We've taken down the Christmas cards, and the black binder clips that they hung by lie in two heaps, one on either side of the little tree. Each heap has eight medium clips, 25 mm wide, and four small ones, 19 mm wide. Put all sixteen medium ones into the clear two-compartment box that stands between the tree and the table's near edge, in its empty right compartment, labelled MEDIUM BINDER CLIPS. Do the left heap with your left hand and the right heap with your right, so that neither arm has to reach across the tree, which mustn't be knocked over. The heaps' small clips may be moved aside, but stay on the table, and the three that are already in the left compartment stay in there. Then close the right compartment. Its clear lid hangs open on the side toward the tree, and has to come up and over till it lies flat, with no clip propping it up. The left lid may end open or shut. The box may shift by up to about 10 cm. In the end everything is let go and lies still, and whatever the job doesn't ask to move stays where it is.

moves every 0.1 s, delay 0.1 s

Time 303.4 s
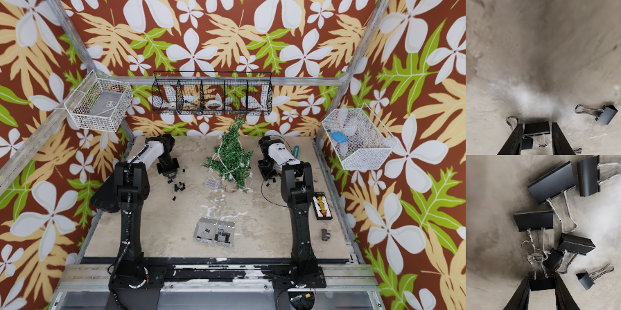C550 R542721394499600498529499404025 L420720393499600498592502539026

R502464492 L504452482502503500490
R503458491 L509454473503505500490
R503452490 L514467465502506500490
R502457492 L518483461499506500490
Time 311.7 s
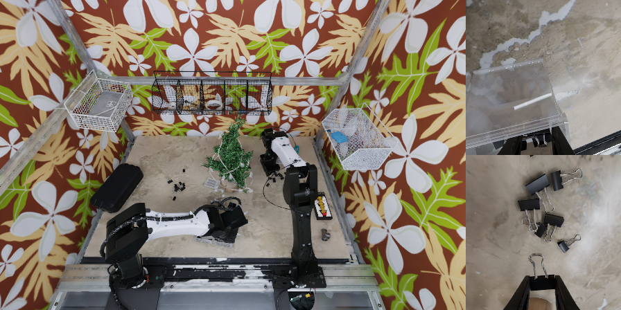C550 R542706391499600498529499404025 L496714317516597521593492465026

hold
hold
L499500500500499501514
hold
hold
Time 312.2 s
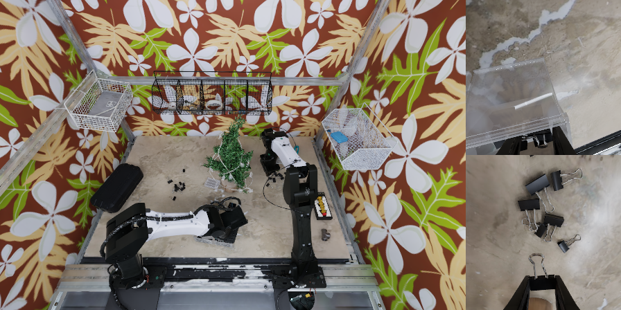C550 R542706391499600498529499404025 L496714317515597520593493465033

L499500500500499500490
L499500501500499500490
L499499501501500500494
L500499501
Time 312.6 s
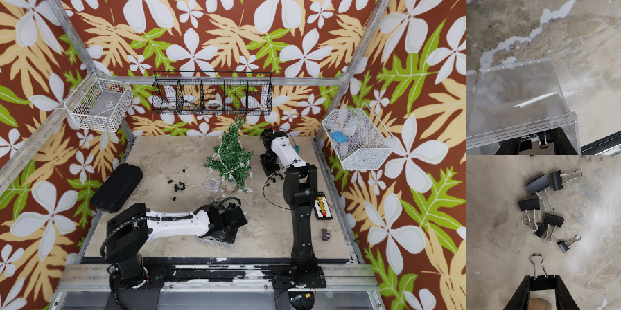C550 R542706391499600498529499404025 L495714317515597520593493465029

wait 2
R503491498 L495490498
R506482495 L490481495
R509480486 L486467494
R510479479 L484454495
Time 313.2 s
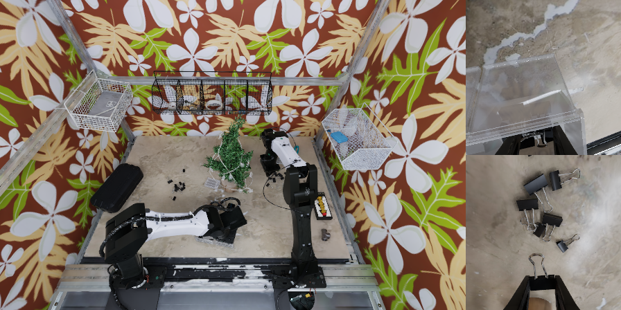C550 R542706390499600497529498404025 L493714317514597520593494465029

R509478475 L486452496
R510477474504500500490 L481462503501498499500
R509478474505500500490 L475473511500496500500
R510483469505500500490 L468481516499495501500
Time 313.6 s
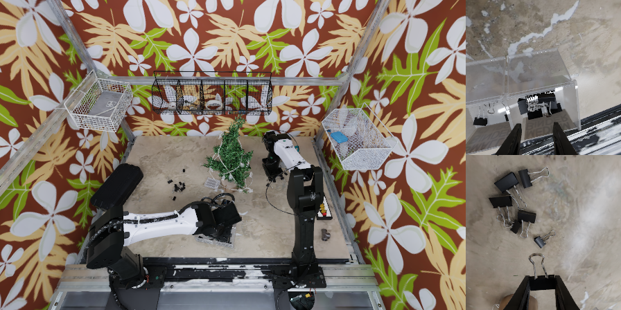C550 R545704381500600494529494405025 L489703316514597521594493466029

R510484470505500501490 L466485517499496501500
R508486469505499501490 L466489515498496501505
R505487471505498501490 L468492514497495500505
R502489470504497501490 L469494515497494500508
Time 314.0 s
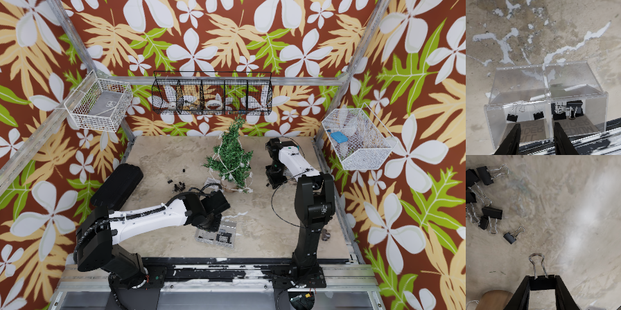C550 R547702369500600494529494405025 L478700323510597521597495475032

R500490469504497501490 L470495515497493499505
R498490468503494502490 L471494516497493499500
R494491466502491503490 L472494517497493499500
R490491466501489503490 L473494518497493499500
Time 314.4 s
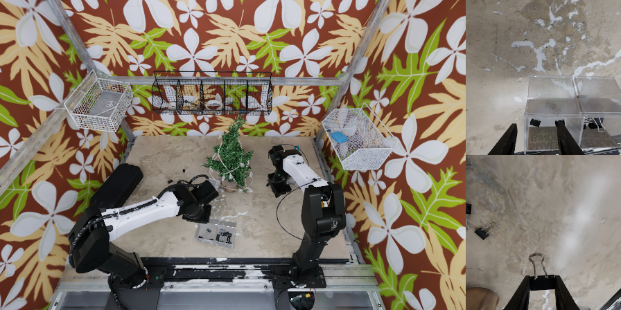C550 R548701357500600494531494405025 L467700330506598519599497487037

R488493465499487504490 L473495518497493499500
R486493464498487504490 L474495519497494498500
R485494463498487504490 L476495520497494498500
R484494460497487504490 L477496521497494498500
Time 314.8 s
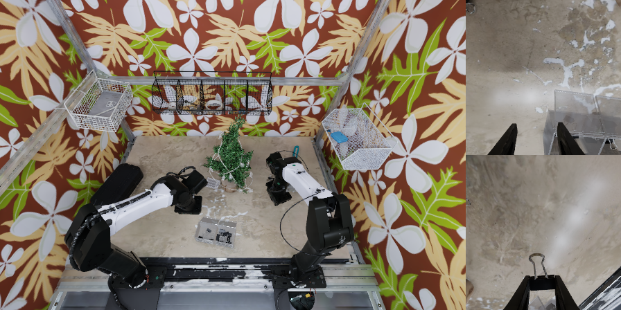C550 R545700347499600492542493410025 L457701338503598517600497499037

R484494459496487504490 L479496523497494499500
R484494459495487503490 L480497525497494499500
R484494458495487503490 L480497526497493498500
R484494458495487503490 L480497526497493498500
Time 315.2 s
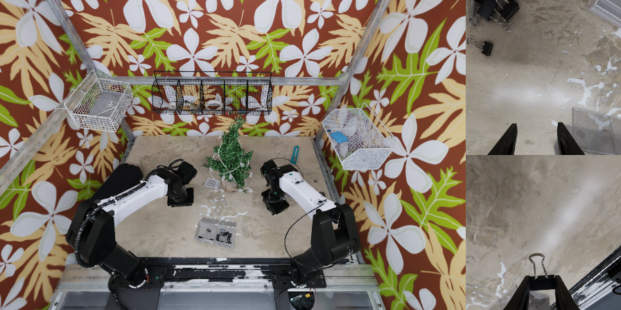C550 R540700336499599489555492417025 L447701346500599514599498511038

R485494457494488503490 L480497527497493498500
R485495458494488503490 L481497528497494498500
R485495458494488502490 L481498527497493498500
R484495458493489502490 L481498527497493498500
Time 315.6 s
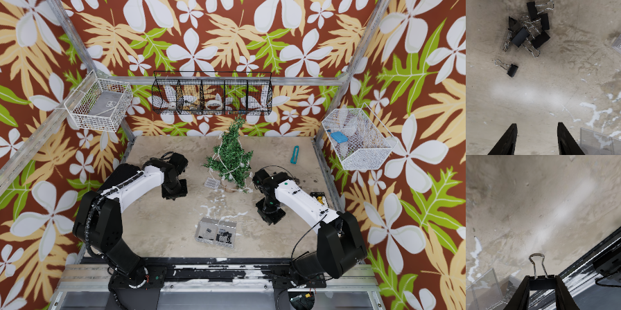C550 R534700324500599485567489426025 L439702355499599511598499522038

R483495459493490501490 L482499527497493498500
R482495461493491501490 L483499528497493498500
R481495462493491501490 L483500528497493498500
R478495466493491500490 L484500528496492498500
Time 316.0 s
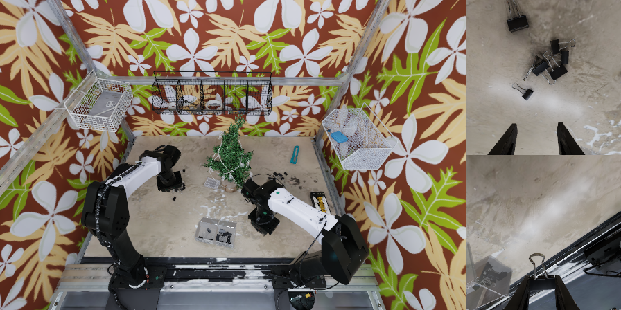C550 R527699314502598481577486438025 L431703365497600508595500533038

R477496469493492500490 L483500528496492498500
R472496476493492499490 L484500528496492497500
R467494484493492500490 L484501526496491497500
R465493492494491500490 L484504525496490497500
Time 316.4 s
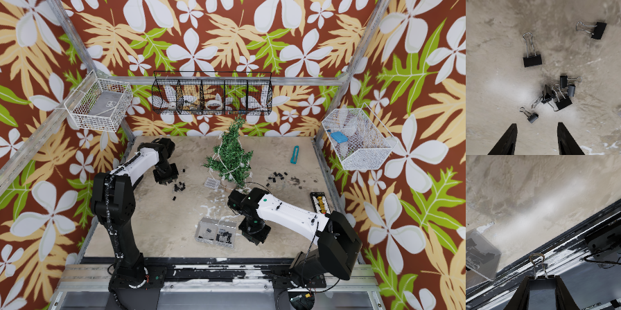C550 R519700305506597476585482450025 L424705375497600506591500542038

R466493496494491500490 L485507524495488497500
R468493501494490499490 L487510521495487497500
R469493505493489499490 L489512519495487497500
R482493502494492499490 L495507509496490497500
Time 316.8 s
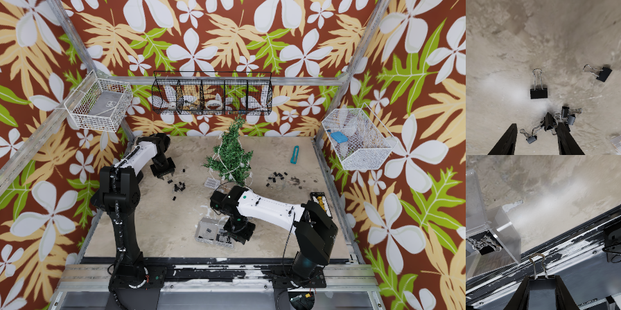C550 R506700306509596474589480459025 L418708385497600502585501552038

R486496501494491499490 L500502503497494497500
R490497498494491498490 L504497498498497498500
R485499501494490498490 L505496499499498498500
R491498498495493499490 L505496500
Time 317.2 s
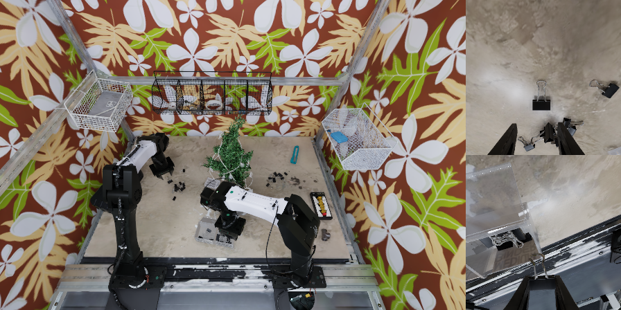C550 R499701309512595472592478467025 L416710386498600499582502557038

R495497497495494499490 L505496501
R496496497495494499490 L504497501
R494497498496494499490 L503500500
R494498498496494499490 L502502498
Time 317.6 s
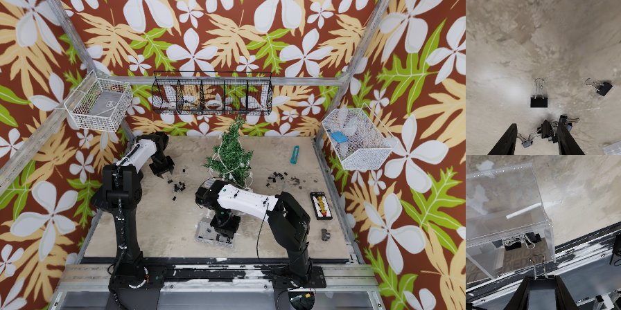C550 R495702311514594471593477473025 L417709387499600500582501558038

R496497496496495498490 L502502499
R496497497496495499490
R496497498496495498490
R498497497496496498490
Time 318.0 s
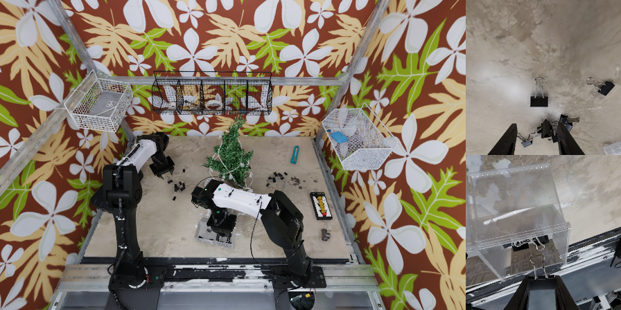C550 R493704312516594470594477477025 L417709386499600499581501558038

R500495496497497499490
R503494494497498499490
R504493494497499499490
R504493494497499499490
